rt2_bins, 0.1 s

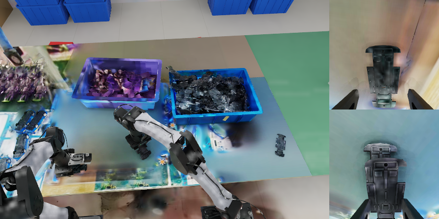R 323 41 45, -1 -1 -100, 52 -85 1, 45. L 243 362 27, 1 1 -100, -99 -13 -1, 71. Camera -86 -49 932, 56 -4 -83, -7 -100 -1

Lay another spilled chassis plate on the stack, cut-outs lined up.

0 128 130 126 127 128 126 151 128 128 126 128 128 128 59
